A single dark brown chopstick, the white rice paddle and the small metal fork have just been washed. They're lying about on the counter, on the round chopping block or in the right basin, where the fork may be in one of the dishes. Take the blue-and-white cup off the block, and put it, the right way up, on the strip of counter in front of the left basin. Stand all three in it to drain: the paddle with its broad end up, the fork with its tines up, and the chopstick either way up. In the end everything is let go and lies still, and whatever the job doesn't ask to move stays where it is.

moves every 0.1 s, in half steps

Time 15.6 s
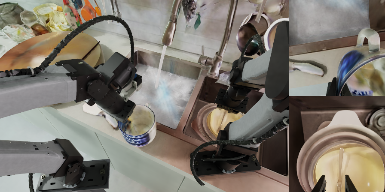C549 R578647353511597522588501452031 L482620331524594525580496440008

R500502494 L517494519506500494492
R500502496 L517490519508500493492
R500502496 L515490519506500494492
R500502496 L515490517506500494492
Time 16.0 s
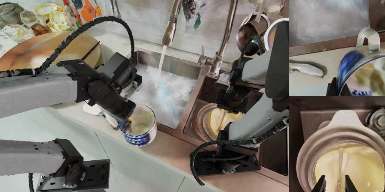C549 R578647353511597522588501452031 L482620331524594525580496440008

R500502496 L515490517506500494492
R500502496 L515490517506500494492
R500500496 L515490517506500494492
L515490517506500494492
L515490517506500494492
L513490515506500494492
L511492511504500496492
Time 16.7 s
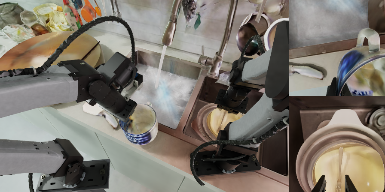C549 R578647353511597521588501452031 L483620333525593527580496440008

L509492507
L506494506
L504494506
L504492506
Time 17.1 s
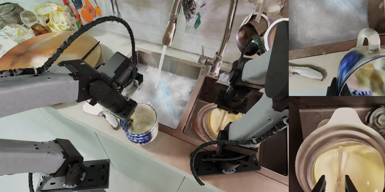C549 R578647352510597521588501452031 L484620333525593527580496440008

L504492506
L504492506
L506492504
L506492504
L506492504
L504492506
L504492506
L504492506
L506492504
L506492504
R504508502 L504494506
R508518503 L504496506
R512530505 L504498506
R512540505 L506500504
R511538507 L504500504
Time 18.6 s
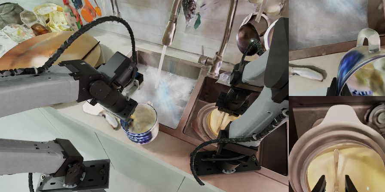C549 R580652352511598519587500451031 L484620333526593527580495440008

R507524510
R503518512 L502500500500500498514
R501518510504498502500 L502502500500500498506
R500520506
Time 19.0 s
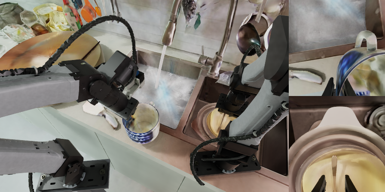C549 R581654353512597520587500451031 L486619334528591529580494440015

R498522504 L494506494498500504513
R496520504 L489508491496500506517
R494520504 L485510489494500506519
R494518502 L483510489494498506510
